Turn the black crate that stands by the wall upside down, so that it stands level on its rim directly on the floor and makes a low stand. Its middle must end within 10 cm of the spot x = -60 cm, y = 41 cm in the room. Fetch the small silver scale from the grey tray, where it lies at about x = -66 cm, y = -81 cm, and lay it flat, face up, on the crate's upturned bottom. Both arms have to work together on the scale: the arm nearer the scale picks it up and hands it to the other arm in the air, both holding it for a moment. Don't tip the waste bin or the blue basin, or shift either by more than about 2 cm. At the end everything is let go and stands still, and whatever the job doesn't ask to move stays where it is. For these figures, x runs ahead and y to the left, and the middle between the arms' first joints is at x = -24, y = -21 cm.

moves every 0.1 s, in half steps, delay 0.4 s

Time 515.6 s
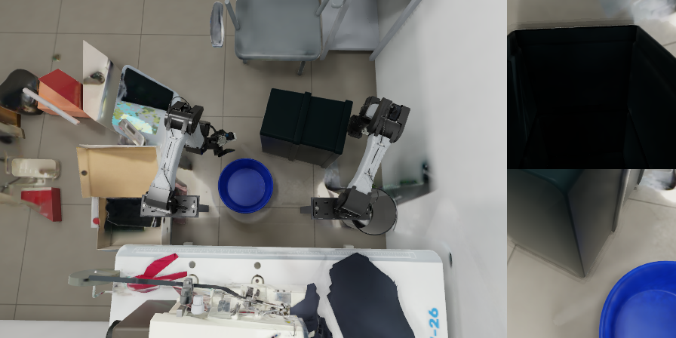C581 R475820335573567517523499403072 L619824352495600498470496405000

L484488512506496510500
L484488512506498508500
L484490510504498508500
L486490510504498506500
L488490508504498504500
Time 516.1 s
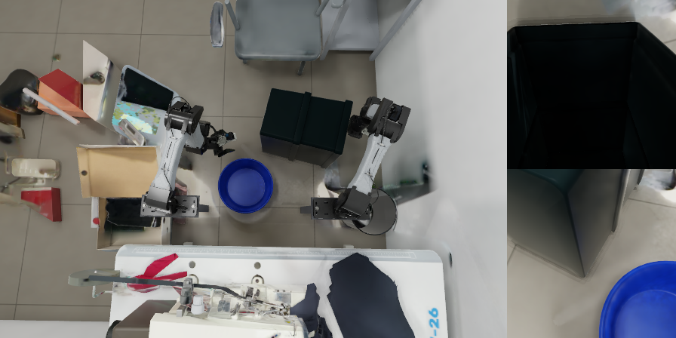C581 R475820335573567517523499403072 L619824352493600499471496405000

L490492506
L492494504
L492498504
L492498504
L494500504
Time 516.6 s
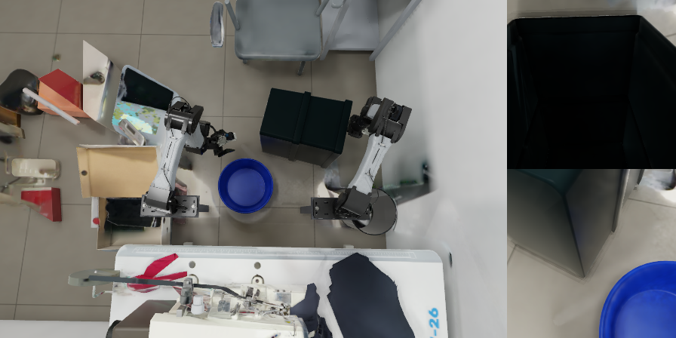C581 R475820335573567517523499403072 L618823353490599500471497404000

L494500504
L494500504
L494500504
L494500504
L494500504
L494500504
L494500502
L496500502
L496500502
L496500502
L496500502
L498500504
hold
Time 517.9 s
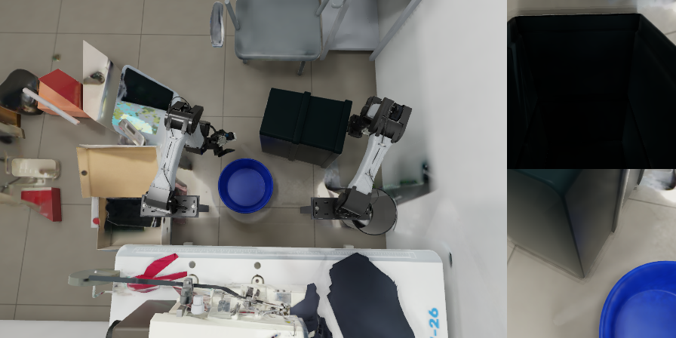C581 R475820335573567517523499403072 L617822353489599500471497404000

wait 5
L522486494502496500506
L544470486504494500506
L546462478512480498509
L550462472520470494508
L552470466522464488509
L552474460520462486506
L554478458520460482509
L562480456520462480507
L566480458522464478510
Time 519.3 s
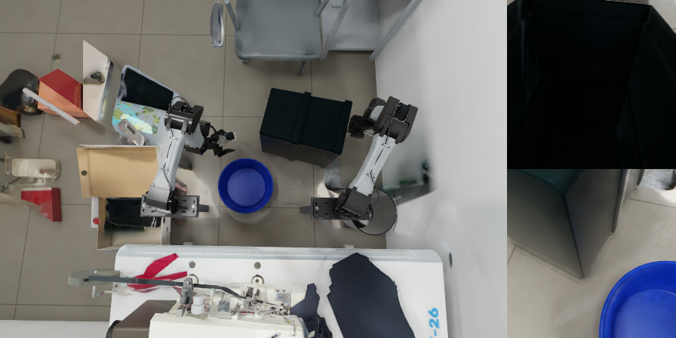C581 R475820335573567517523499403072 L616817352484598509484506402008

L564480458522464476507
L560482460522464476510
L558482460520464476507
L558484462522464476510
L556486462522464476507
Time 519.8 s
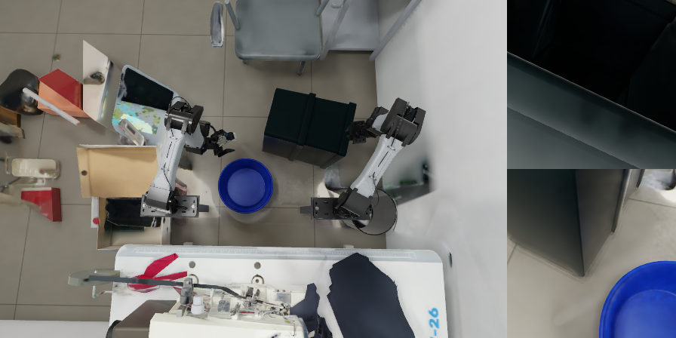C581 R475820335573567517523499403072 L612812347477595523513526404023

L556488464524464476510
L552490464524464476508
L552492466524464476511
L550494468524464476508
L548496472526464476512
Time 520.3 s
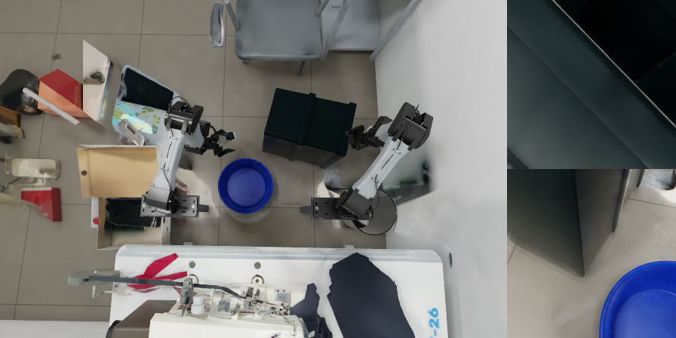C581 R475820335573567517523499403072 L611808342471589535538544419039

L546500474526464476508
L540510478526464476513
L536520478524466476510
L536526476514476478505
L534538474508484482512
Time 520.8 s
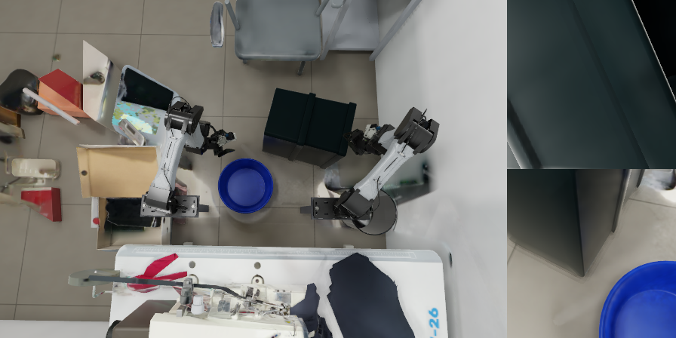C581 R475820335573567517523499403072 L609805338461581543559558444057

L534546474502490484512
L534552472500494486506
L534552472500494486500
L534552472498494486500
L536550472496498486500
